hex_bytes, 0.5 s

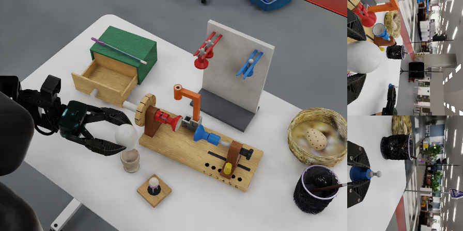R 232 915 255, 85 14 52, 52 0 -85, 19. L -108 825 530, 95 14 -27, -27 0 -96, 55. Camera 967, 0 81 59, 100 0 0

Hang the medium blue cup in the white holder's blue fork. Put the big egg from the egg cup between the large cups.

86B73D83084F8017F6FFF8008008008008008007B6
